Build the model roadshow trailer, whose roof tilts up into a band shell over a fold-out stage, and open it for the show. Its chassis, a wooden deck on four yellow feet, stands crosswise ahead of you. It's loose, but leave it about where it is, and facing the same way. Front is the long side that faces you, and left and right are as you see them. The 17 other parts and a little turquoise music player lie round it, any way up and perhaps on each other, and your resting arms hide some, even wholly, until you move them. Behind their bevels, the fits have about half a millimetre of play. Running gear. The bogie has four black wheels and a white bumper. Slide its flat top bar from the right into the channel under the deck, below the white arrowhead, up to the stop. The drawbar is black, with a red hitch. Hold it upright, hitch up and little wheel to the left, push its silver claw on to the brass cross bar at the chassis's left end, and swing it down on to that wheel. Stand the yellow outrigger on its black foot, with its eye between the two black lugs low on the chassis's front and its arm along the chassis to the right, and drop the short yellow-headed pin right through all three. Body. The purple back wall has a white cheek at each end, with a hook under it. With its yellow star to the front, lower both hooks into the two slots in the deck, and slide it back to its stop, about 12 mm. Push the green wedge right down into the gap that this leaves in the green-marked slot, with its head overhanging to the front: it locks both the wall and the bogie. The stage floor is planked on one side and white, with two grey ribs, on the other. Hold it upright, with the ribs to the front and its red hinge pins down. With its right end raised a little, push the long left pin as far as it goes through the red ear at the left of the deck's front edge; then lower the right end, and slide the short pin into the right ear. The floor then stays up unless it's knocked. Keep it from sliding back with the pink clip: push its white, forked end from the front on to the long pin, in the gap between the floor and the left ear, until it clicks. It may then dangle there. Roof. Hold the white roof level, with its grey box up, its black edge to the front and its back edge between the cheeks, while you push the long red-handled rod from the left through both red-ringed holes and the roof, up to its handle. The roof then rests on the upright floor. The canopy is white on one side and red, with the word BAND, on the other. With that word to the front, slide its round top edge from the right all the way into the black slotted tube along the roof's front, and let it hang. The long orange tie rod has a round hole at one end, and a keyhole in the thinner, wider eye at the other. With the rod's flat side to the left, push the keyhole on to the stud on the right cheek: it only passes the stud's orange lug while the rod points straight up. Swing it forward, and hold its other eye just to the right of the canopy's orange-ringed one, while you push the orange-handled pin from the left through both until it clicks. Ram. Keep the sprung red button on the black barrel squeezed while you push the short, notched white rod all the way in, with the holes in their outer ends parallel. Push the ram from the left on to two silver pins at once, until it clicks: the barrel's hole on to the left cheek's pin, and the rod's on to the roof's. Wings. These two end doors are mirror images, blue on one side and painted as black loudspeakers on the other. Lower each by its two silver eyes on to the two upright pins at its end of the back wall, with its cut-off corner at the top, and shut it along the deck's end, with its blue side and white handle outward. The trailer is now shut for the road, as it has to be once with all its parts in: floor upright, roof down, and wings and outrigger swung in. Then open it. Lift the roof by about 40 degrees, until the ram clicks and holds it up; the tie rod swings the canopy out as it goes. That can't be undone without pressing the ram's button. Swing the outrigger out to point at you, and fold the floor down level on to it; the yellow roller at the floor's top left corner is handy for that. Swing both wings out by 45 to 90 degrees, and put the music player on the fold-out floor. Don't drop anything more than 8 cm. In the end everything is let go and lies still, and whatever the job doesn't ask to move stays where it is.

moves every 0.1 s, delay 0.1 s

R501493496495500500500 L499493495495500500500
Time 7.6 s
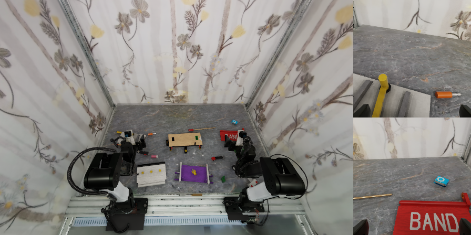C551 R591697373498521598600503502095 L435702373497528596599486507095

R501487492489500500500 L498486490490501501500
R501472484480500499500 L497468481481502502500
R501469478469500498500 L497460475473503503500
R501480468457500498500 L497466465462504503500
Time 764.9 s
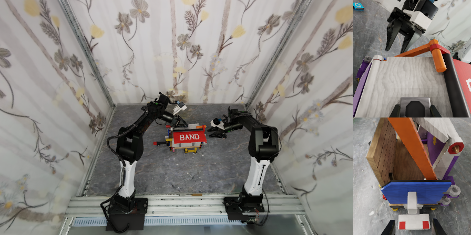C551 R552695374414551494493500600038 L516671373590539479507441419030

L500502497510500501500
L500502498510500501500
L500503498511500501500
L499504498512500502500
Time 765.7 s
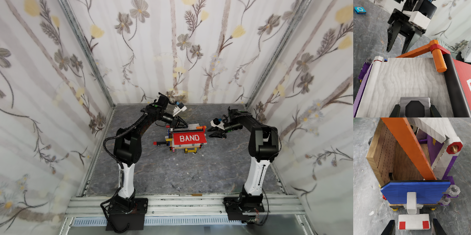C551 R552695374414551494493500600038 L516671372591539482507445417030

hold
L500500499501500500524
L500500499501500500524
L500500499500500500515
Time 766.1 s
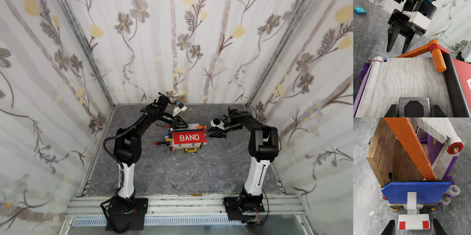C551 R552695374414551494493500600038 L516671372591538483507446416053

L500501498
L499501498
L499501498
L499501498
L499501498
L499501498
L499501498
L499501498
L500501498
L499501498
L500501498
L500501498
L500501498
L500501498
L500501498
L500501498
L500501498
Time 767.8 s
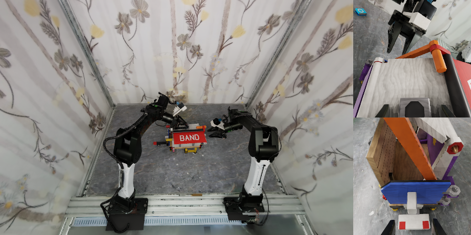C551 R552695374414551494493500600038 L516671372591538483507446416053

hold
hold
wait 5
L495496501
L491494502
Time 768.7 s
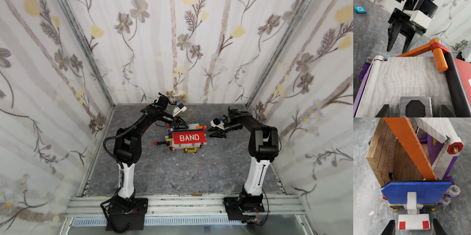C551 R552695374414551494493500600038 L516672372591539482507445417053

L483490504
L478484507
L460479508506500499500
L446479506508500499500
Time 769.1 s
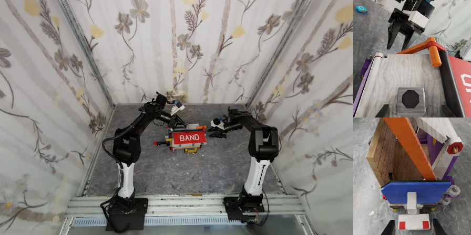C551 R552695374414551494493500600038 L510667373590540484509447416053

L434486496514501500495
L429490486521502500495
L434502469529504501493
L441510457536505503500
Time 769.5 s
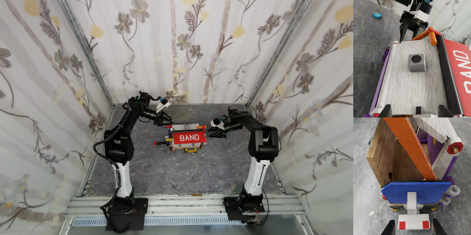C551 R552695374414551494493500600038 L488664372591542494512462408048

L460531457536505505494
L476548466536505506500
L496554485528505505500
L506550502521504504500
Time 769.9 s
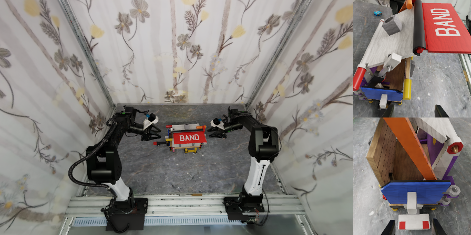C551 R552695374414551494493500600038 L478673355589545502510484402042

L510530516516502503500
L512516516512501502500
L507507514507500501500
L503504510504499501500
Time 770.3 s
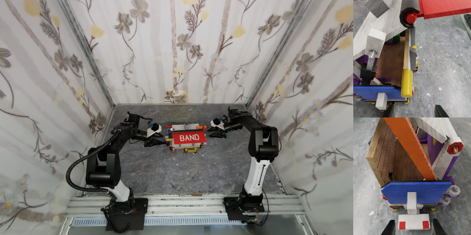C551 R552695374414551494493500600038 L481682355588547505507498400042

L500503507
L499504504
L499504503
L499504502
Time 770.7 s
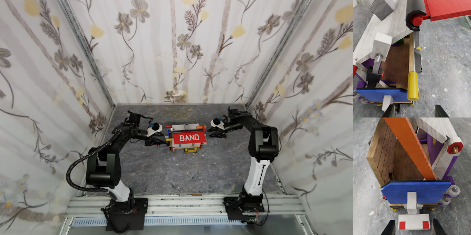C551 R552695374414551494493500600038 L481682357588547507507501400042

L499504502
L499504502
L499504502
L499504502
L500504502
L500504501
L500503501
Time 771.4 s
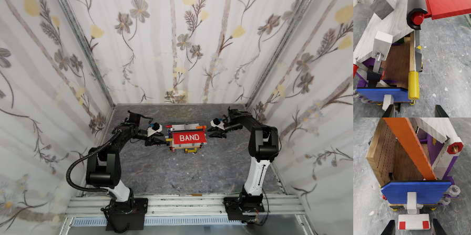C551 R552695374414551494493500600038 L481683357588547507508502400042

L500503500
L500503500
L500503500
L500503500
L500503500
L500503500
L500503500
L500503500
L500502500
L500502501
L500502501
L500502501
R501502496496502497500
R501503491492505494500
R505505483483510488500
R508505477478515483500
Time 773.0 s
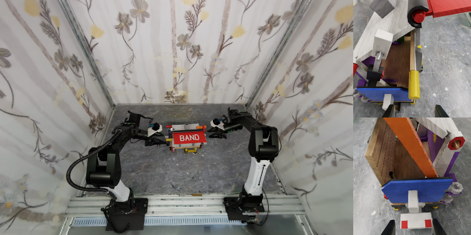C551 R553697372416553493497508600038 L481683357588547507508501400042

R512501475476520480500
R513501474475522478500
R515504474476525478500
R516506475476526477500
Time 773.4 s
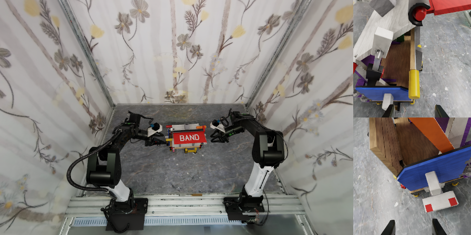C551 R556697365424565494516528595038 L481684357588548507508501400042

R518506474478529476500
R519503477481531476500
R519498477486533476500
R520493479491535476500
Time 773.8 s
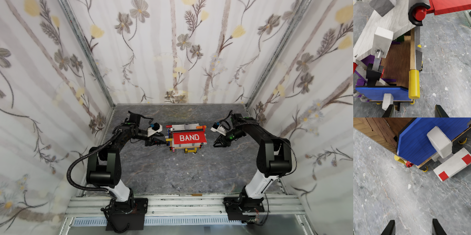C551 R561698355441580496551541575038 L481684357588548507508501400042

R517479484502534478500
R515468488512533480500
R508453495524527485500
R503444500532521489500
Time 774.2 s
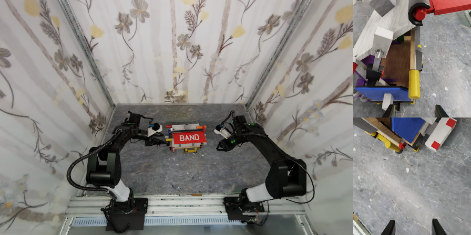C551 R563689346458590516576525559038 L481684357588548507508501400042

R502452505534520491500
R503463508534521492500
R512499514524530492500
R520524520516538492500
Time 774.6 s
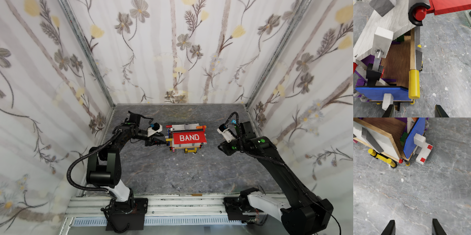C551 R561678342469583547585502553038 L481684357588548507508501400042

R528544523510544492500
R530549522509546492500
R530547519513545492500
R530545516517544491500
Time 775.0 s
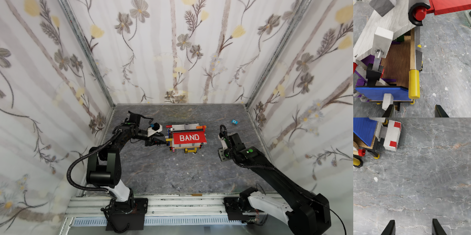C551 R568699342499587550598490519038 L481684357588548507508501400042

R519541516526539492500
R508536517534535493500
R479515524539521500500
R456493532542509507500
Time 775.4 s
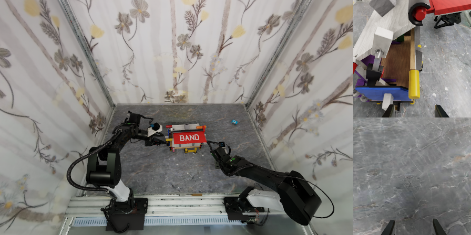C551 R571720339526579556596473493038 L481684357588548507508501400042

R438472536541499514500
R432467530536494517500
R432466520530491517500
R430466514526489516500
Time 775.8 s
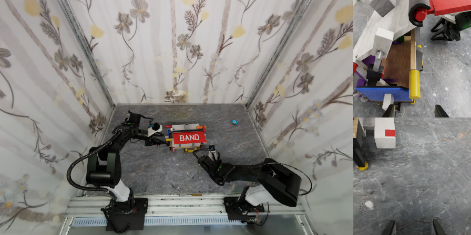C551 R554719344513564575599484497038 L481683357588548507508501400042

R437467513522491515500
R444468515520492514500
R465474519516497511500
R481480521513500508500
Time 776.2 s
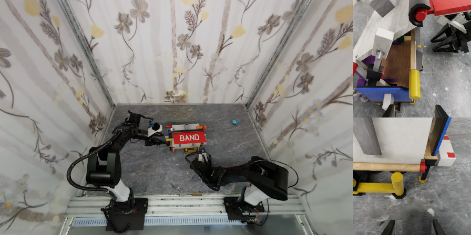C551 R535715346494554584599495510038 L481683357588548507508501400042

R491482518510502506500
R493482514509503506500
R493482510508502505500
R494484509507502505500
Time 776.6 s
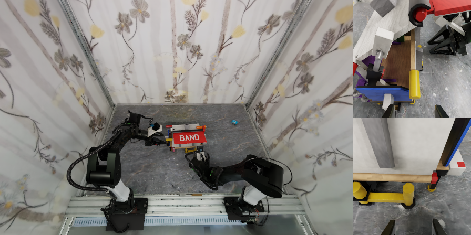C551 R533715348493551586599496510038 L481683357588548507508501400042

R495485508507502504500
R495485508506502504500
R496486507506503504500
R496486507506503504500
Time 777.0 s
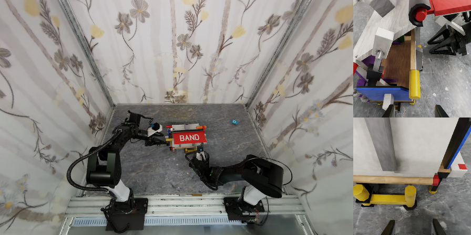C551 R533714348493550586599496511038 L481683357588548507508501400042

R496486507506503504500
R497487507506503504500
R497487507506503504500
R497487507506503504500
R497487507506503504500
R497487507506503504500
R497488506506503503500
R498490505505502502500
R499494503503501501500
